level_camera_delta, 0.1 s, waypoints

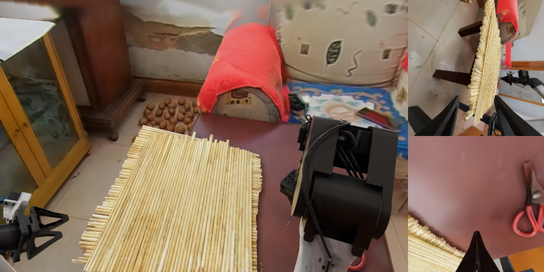R 237 590 427, 0 100 0, 69 0 -72, 1. L -337 579 372, 70 46 54, 47 -87 14, 61. Camera 631, 0 63 77, 100 0 0

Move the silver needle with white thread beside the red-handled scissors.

R536493517499524501499 L508520504503491475499
